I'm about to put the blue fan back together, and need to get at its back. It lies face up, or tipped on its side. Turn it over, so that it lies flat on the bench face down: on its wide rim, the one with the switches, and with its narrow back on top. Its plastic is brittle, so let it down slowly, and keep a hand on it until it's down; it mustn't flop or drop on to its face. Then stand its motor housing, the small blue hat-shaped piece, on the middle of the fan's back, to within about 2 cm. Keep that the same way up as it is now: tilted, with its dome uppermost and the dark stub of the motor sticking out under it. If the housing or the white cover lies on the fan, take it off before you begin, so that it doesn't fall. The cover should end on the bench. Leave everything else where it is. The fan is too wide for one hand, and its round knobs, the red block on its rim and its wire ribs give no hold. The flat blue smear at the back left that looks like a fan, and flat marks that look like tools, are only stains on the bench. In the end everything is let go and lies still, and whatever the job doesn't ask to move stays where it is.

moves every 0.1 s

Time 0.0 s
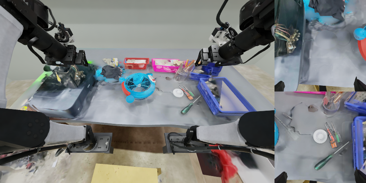C553 R582565339500589546600499502092 L431568338502589546600498500092

R488504503498499501500
R476507507496498501500
R466511510494497501500
R463513510494499501500
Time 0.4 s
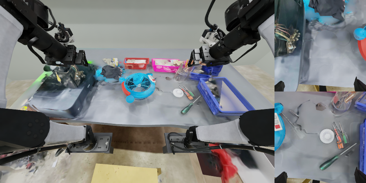C553 R572568341495591542600501508092 L431568338502589546600498500092

R463512510494501501500
R476507507496502500500
R476507508497503500500
R472506509498502499500
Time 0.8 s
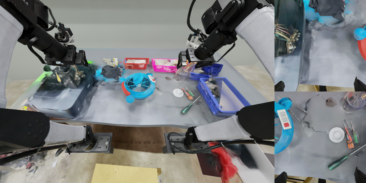C553 R563572343494593536600503509092 L431568338502589546600498500092

R464507510497501499500
R475504510
R474502511500503500500
R470499511502502500500
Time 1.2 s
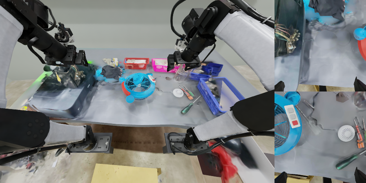C553 R551577344494596529599502512092 L431568338502589546600498500092

R462501513502501500500
R473499513
R473499514503503500500
R469499514503502500500
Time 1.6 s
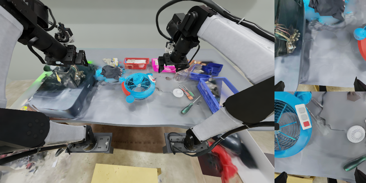C553 R541581346495597526599502513092 L431568338502589546600498500092

R460502515
R470501513503502500500
R471501512503502500500
R468501513504502501500
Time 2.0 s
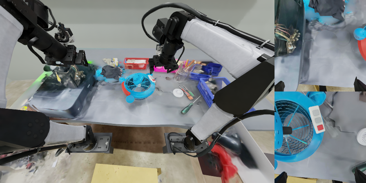C553 R531585348496597523599501514092 L431568338502589546600498500092

R460504513503501501500
R469502512503502501500
R470503512504502501500
R470502512505502501500
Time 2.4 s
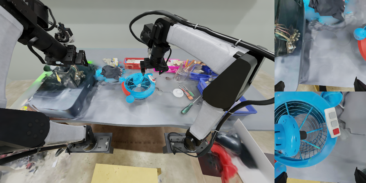C553 R521589349497598522599500514092 L431568338502589546600498500092

R467502512505502501500
R471503511504502500500
R478500511504502501500
R481497510505502501500
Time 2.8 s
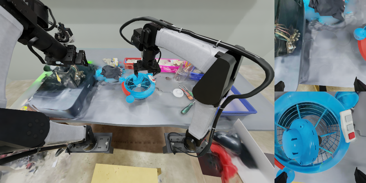C553 R513593350498598521599499514092 L431568338502589546600498500092

R483495510505501502500
R484496509505501501500
R485497509505501501500
R486496509505501501500
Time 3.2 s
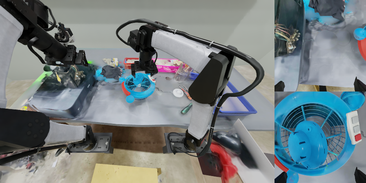C553 R510595350498598521599499514092 L431568338502589546600498500092

R486496509505501502500
R486495509505500502500
R487495509504500501500
R489494509504500501500
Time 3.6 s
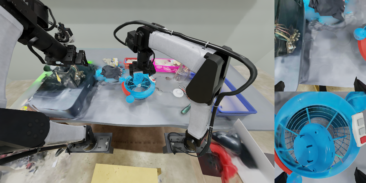C553 R507595351498598522599499514092 L431568338502589546600498500092

R492494508504501501500
R495493506504501501500
R495492506504500501500
R495493506504500501500
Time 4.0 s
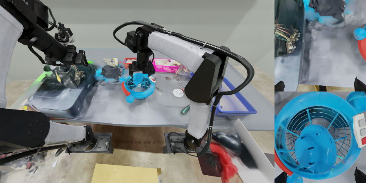C553 R507596351498598522599499513092 L431568338502589546600498500092

R495492506504500501500
R496494505503500501500
R497496503
R498499502
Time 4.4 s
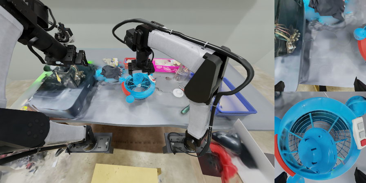C553 R506594352497597524599500513092 L431568338502589546600498500092

hold
hold
hold
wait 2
R498506502
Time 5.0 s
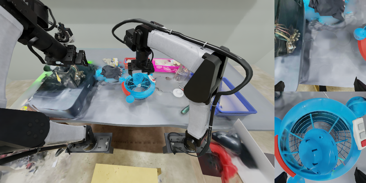C553 R505594353497597525599500513092 L431568338502589546600498500092

R496512504
R496522504
R498529502498500497500
R501530499496500496500
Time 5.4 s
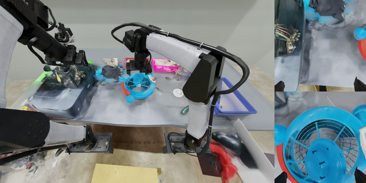C553 R502597356494596528599502513092 L431568338502589546600498500092

R504528498496500496500
R505525498496500497500
R506523497497500497500
R507522497496500497500
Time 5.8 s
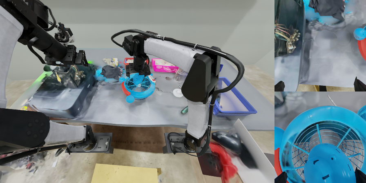C553 R501602357494596528599502513092 L431568338502589546600498500092

R508519496496500496500
R507518497496500497500
R507519498497500497500
R508521498497500497500
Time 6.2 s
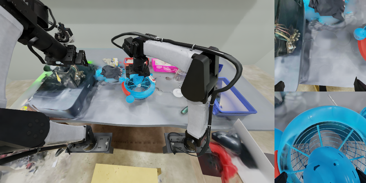C553 R501604358494596528599502513092 L431568338502589546600498500092

R509519497496500497500
R509515496496500496500
R508512495496500497500
R508512496497500497500
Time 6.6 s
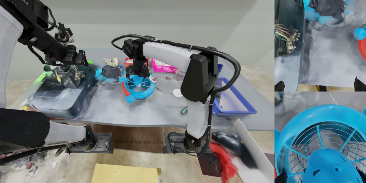C553 R501606358495596528599502513092 L431568338502589546600498500092

R508511496497500497500
R509511496497500497500
R507508496497500498500
R505505497
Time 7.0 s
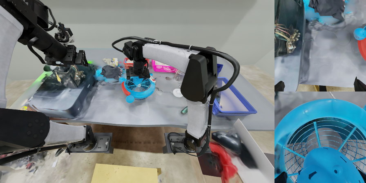C553 R502608357496597526599500513092 L431568338502589546600498500092

R503502499
R502501499
hold
hold
